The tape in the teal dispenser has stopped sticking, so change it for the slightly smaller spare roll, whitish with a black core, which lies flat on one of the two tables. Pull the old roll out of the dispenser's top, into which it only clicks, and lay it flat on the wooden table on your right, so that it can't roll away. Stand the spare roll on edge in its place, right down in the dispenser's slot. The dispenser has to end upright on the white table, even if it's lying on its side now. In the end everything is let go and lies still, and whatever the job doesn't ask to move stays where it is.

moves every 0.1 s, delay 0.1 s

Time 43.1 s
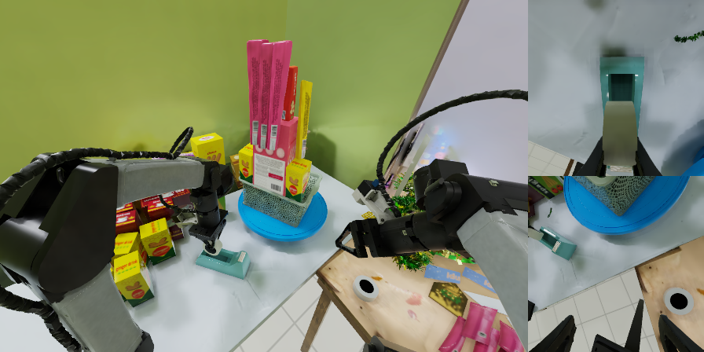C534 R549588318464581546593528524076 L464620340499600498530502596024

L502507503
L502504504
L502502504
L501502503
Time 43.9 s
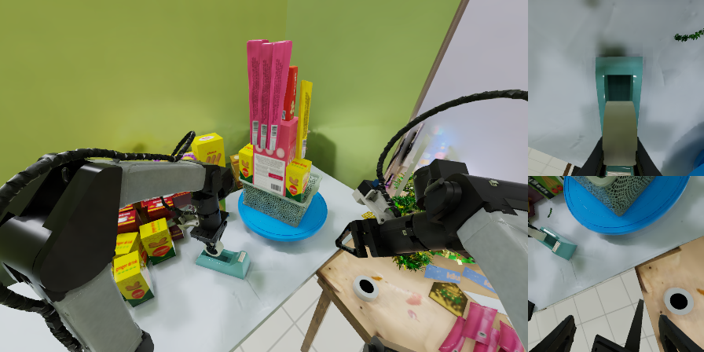C534 R549588318464581546593528524076 L465621340500600499530501596024

hold
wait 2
L500502499
L500504499
L500507499
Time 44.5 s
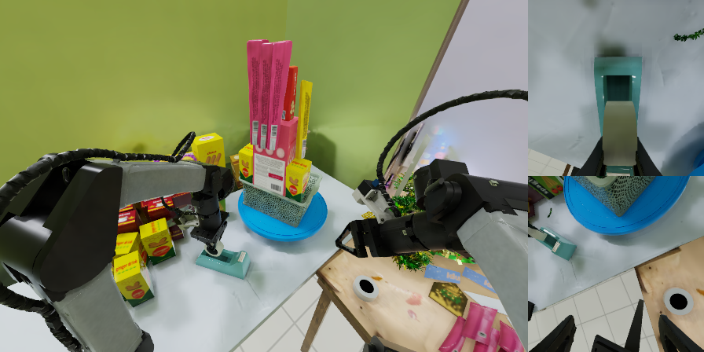C534 R549588318464581546593528524076 L465622340500600499530501596024

L500508500
L501508501
L501507501
L501507501
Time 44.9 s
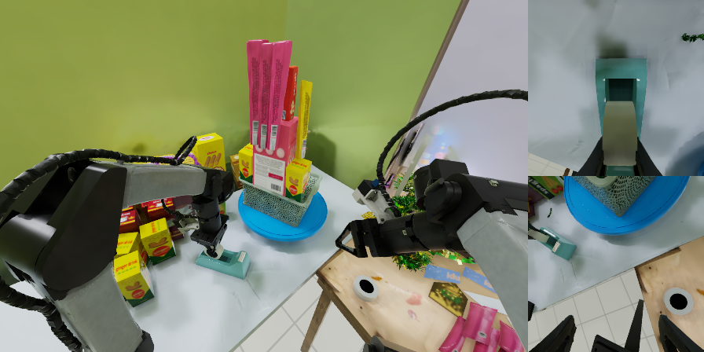C534 R549588318464581546593528524076 L465624340500600499530501596024

L501504501
L501502501
L501500501
L501500501
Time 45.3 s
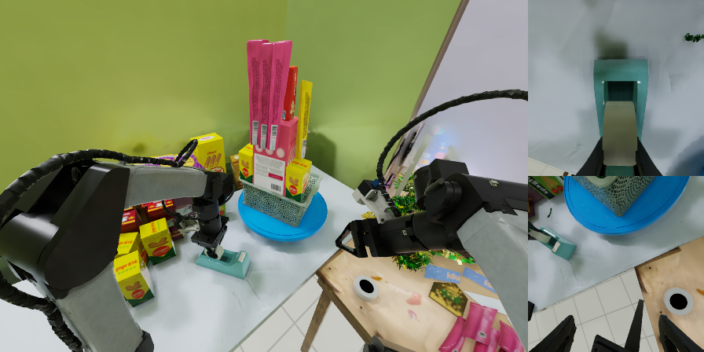C534 R549588318464581546593528524076 L465626340500600499530501596024

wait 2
L501504500
L501508501
L501512501
L501514501
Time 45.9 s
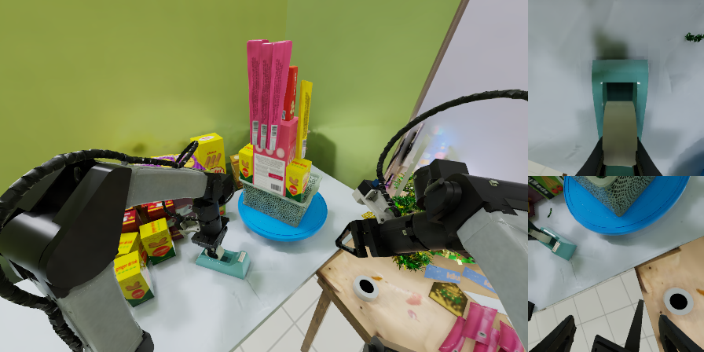C534 R549588318464581546593528524076 L465627340500600499529501596024

L501509502
L502505502
L502501503
L501501502
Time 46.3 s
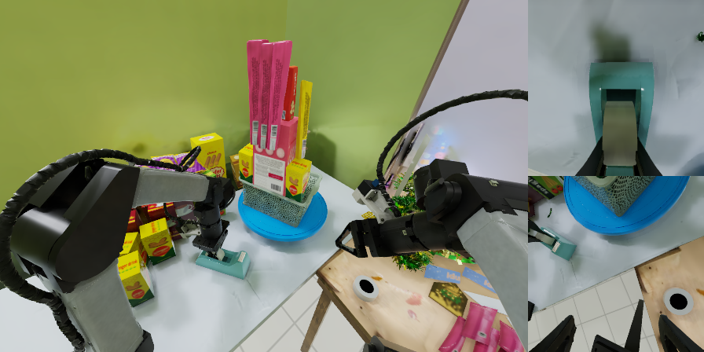C534 R549588318464581546593528524076 L465630340500600498529502596024

L501500502501500499525
L501500502501500499525
L501500501501500499515
hold
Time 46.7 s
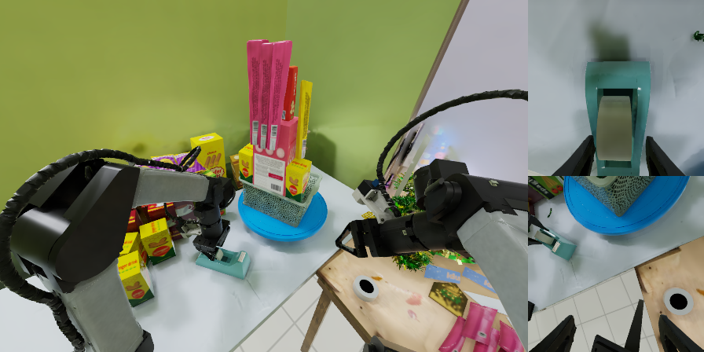C534 R549588318464581546593528524076 L465630340500600499529500596048

hold
hold
L500494500
L499488500
L499471500
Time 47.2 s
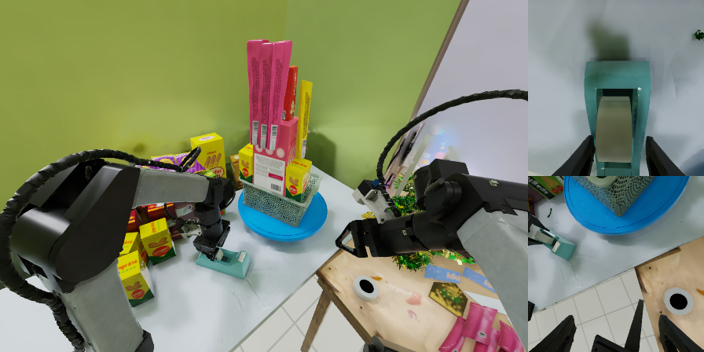C534 R549588318464581546593528524076 L465630340501600499529501596048

L500455500
L500442501
L499437498
L497452493
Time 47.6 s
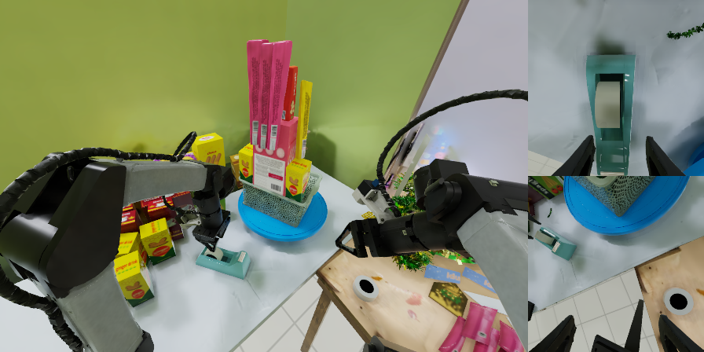C534 R549588318464581546593528524076 L466619343501600501529499596048

L496468489497500501500
L495484488496500502500
L496489491
L498489496
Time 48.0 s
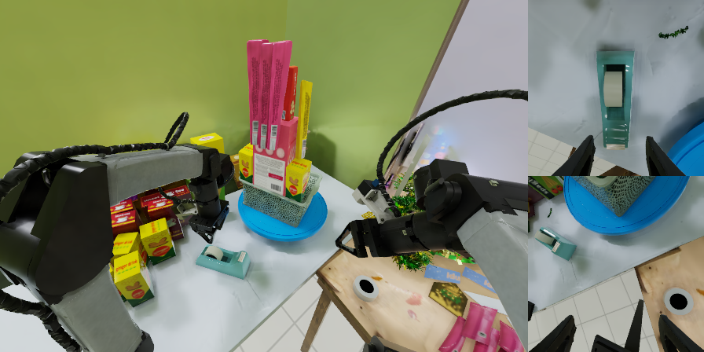C534 R549588318464581546593528524076 L465612341501600499529501596048

L499490498
L499490500
L499491500
L499493500
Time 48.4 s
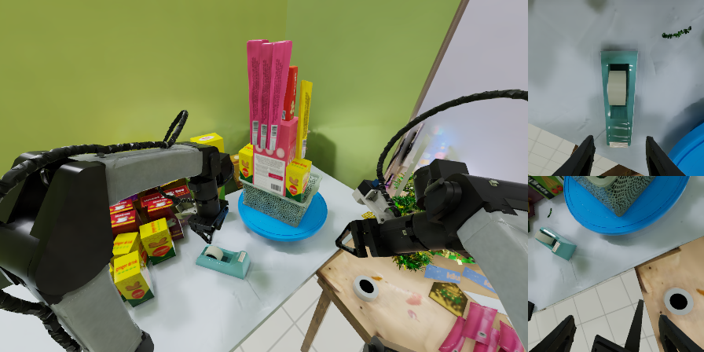C534 R549588318464581546593528524076 L465610341500600498529502596048

L499496499
hold
hold
hold
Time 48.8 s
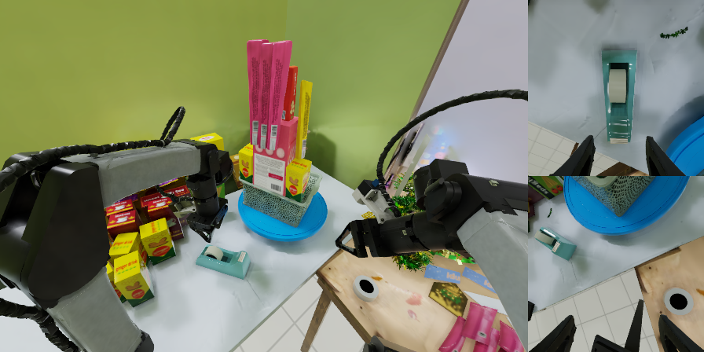C534 R549588318464581546593528524076 L465609340501600499529501596048

hold
hold
hold
hold
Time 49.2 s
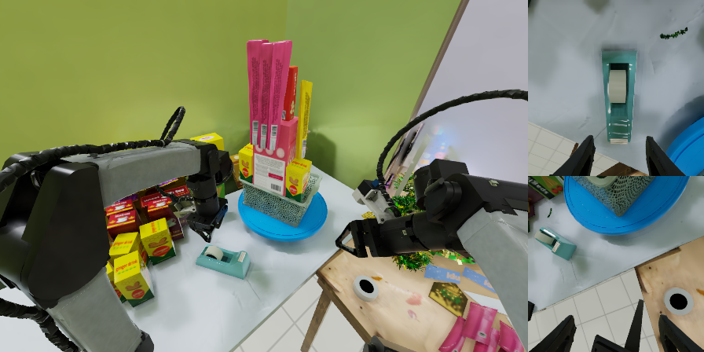C534 R549588318464581546593528524076 L465609340500600499529501596048

hold
hold
hold
hold
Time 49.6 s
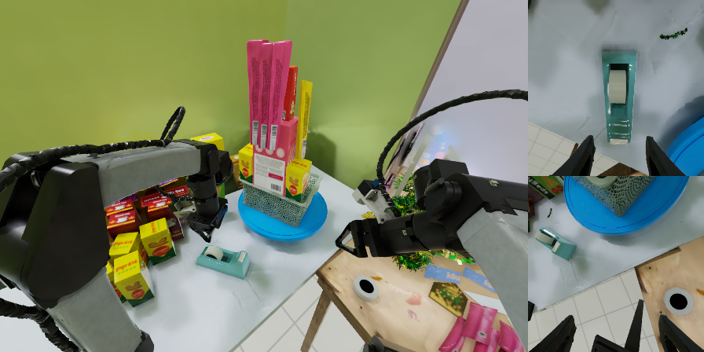C534 R549588318464581546593528524076 L465609340500600499529501596048

hold
hold
hold
hold
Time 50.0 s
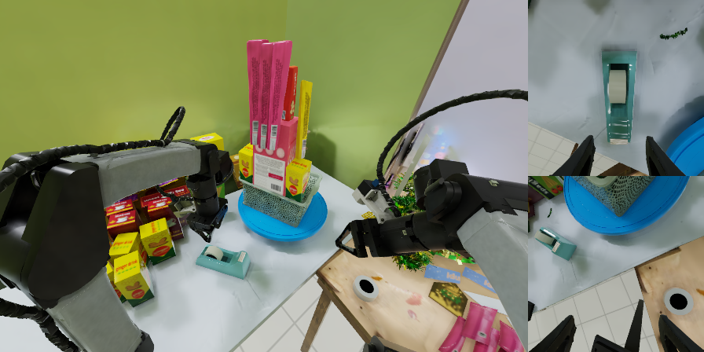C534 R549588318464581546593528524076 L465609340500600499529501596048

done
